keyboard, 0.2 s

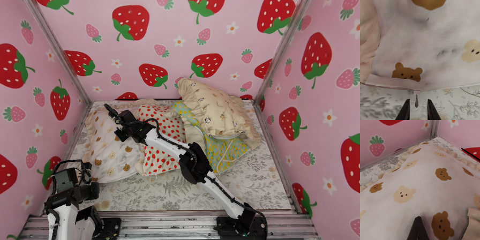R -312 727 533, -68 55 49, 58 0 81, 0. L -387 812 265, -1 89 46, 100 -3 9, 22. Camera 876, 0 78 63, 100 0 0

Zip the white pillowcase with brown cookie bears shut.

R> f2 L> a1 f2 w1 x1
